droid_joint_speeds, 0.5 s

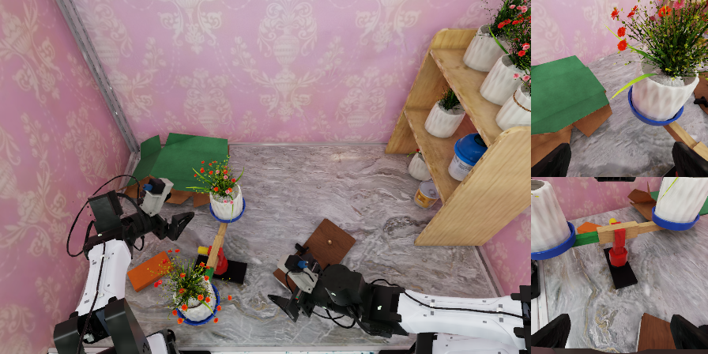R joints 67 69 29 15 6 2, 159 32 150, 43 79 -43, 88 -48 0, 92. L joints 24 72 46 -16 57 37, 341 299 198, 70 -61 -37, -66 -75 2, 92. Camera -117 69 891, 62 0 -78, 0 -100 0

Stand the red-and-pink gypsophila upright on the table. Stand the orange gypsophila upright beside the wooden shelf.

[0.18, 0.28, 0.24, 0.06, -0.05, -0.03, 0.00, -0.12, 0.22, 0.17, -0.22, 0.14, 0.34, 0.00]
